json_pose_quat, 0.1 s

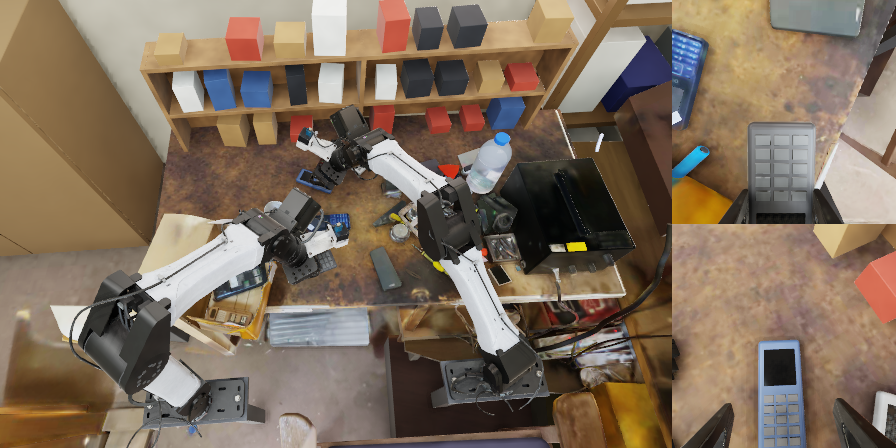R 532 26 60, 30 55 -78, 88 -48 0, 72. L 250 58 104, 11 -30 -95, -95 -31 -2, 44. Camera -86 19 914, 47 -3 -88, -7 -100 -1
{"right": {"position": [0.532, 0.026, 0.060], "rotation": [0.171, -0.810, -0.482, -0.287], "gripper": 0.072}, "left": {"position": [0.250, 0.058, 0.104], "rotation": [0.088, 0.799, -0.579, 0.136], "gripper": 0.044}}

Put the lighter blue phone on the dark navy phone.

{"right": {"position": [0.532, 0.027, 0.052], "rotation": [0.171, -0.810, -0.482, -0.285], "gripper": 0.073}, "left": {"rotation": [0.089, 0.799, -0.580, 0.136], "gripper": 0.033}}
